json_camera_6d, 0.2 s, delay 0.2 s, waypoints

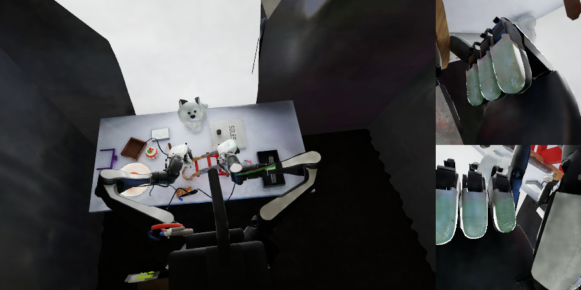R 52 84 1240, -29 51 81, 18 86 -47, 38, tips 29 99 70, 35 38 77, 15 70 -3, 30 67 -19, 44 66 -31. L -138 83 1343, 51 35 78, -22 -83 51, 11, tips 9 -91 84, 7 -54 87, 16 -80 19, 36 -79 13, 54 -79 7. Camera 1281, -1 -48 -88
{"right": {"position": [0.052, 0.084, 1.240], "rotation": [0.939, -0.007, 0.343, 0.180, 0.862, -0.473], "gripper": 0.038, "thumb": [0.029, 0.099, 0.070], "index": [0.035, 0.038, 0.077], "middle": [0.015, 0.070, -0.003], "ring": [0.030, 0.067, -0.019], "little": [0.044, 0.066, -0.031]}, "left": {"position": [-0.138, 0.083, 1.343], "rotation": [-0.831, 0.433, 0.349, -0.216, -0.830, 0.514], "gripper": 0.011, "thumb": [0.009, -0.091, 0.084], "index": [0.007, -0.054, 0.087], "middle": [0.016, -0.080, 0.019], "ring": [0.036, -0.079, 0.013], "little": [0.054, -0.079, 0.007]}}

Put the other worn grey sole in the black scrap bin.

{"right": {"position": [0.044, 0.088, 1.235], "rotation": [0.940, -0.018, 0.341, 0.187, 0.862, -0.470], "gripper": 0.044, "thumb": [0.029, 0.097, 0.069], "index": [0.035, 0.039, 0.077], "middle": [0.015, 0.070, -0.003], "ring": [0.030, 0.067, -0.019], "little": [0.044, 0.066, -0.031]}, "left": {"position": [-0.137, 0.083, 1.343], "rotation": [-0.835, 0.431, 0.343, -0.218, -0.831, 0.512], "gripper": 0.000, "thumb": [0.009, -0.091, 0.084], "index": [0.007, -0.054, 0.087], "middle": [0.016, -0.080, 0.019], "ring": [0.036, -0.079, 0.013], "little": [0.054, -0.079, 0.007]}}
